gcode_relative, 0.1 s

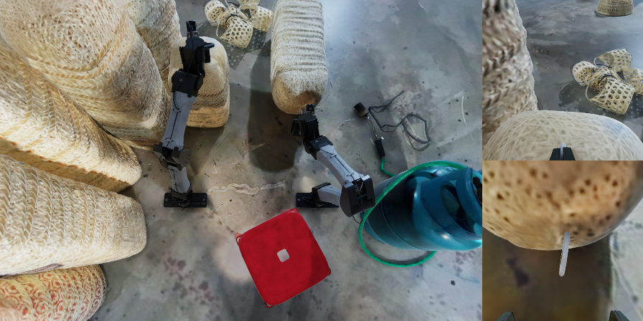R 336 -231 150, 77 -3 -64, -9 -99 -6, 64. L 508 221 459, 95 14 -28, 13 -99 -4, 4. Camera -218 49 1237, 32 0 -95, 0 -100 0

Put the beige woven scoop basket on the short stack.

T1 G91 G1 X2.4 Y-0.2 Z-3.2 A-0.1 B0.3 C-0.2 S65.0
T2 G91 G1 X0.5 Y0.1 Z-0.8 A0.0 B0.0 C0.0 S0.0
